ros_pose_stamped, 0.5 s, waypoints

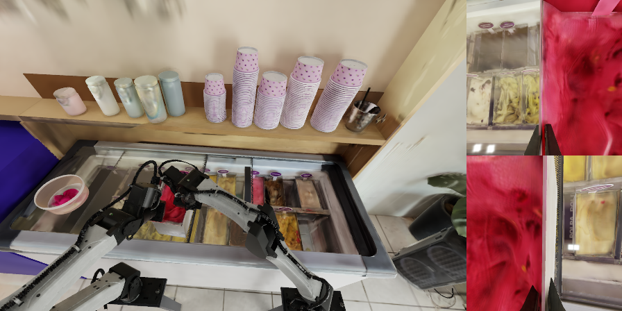R 287 165 141, 25 22 -94, -3 -97 -23, 6. L 255 273 177, 64 7 -76, -5 -99 -13, 4. Camera -75 -18 836, 68 2 -73, 6 -100 3
right_pose: {position: {x: 0.2866, y: 0.1649, z: 0.1411}, orientation: {x: -0.986, y: 0.028, z: -0.123, w: 0.113}}
right_gripper: {position: 0.0065}
left_pose: {position: {x: 0.2553, y: 0.2731, z: 0.1766}, orientation: {x: -0.938, y: 0.046, z: -0.340, w: 0.054}}
left_gripper: {position: 0.0040}

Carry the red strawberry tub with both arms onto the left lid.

right_pose: {position: {x: 0.2908, y: 0.1634, z: 0.1399}, orientation: {x: -0.986, y: 0.010, z: -0.125, w: 0.108}}
right_gripper: {position: 0.0361}
left_pose: {position: {x: 0.2534, y: 0.2734, z: 0.1689}, orientation: {x: -0.942, y: 0.030, z: -0.332, w: 0.042}}
left_gripper: {position: 0.0000}
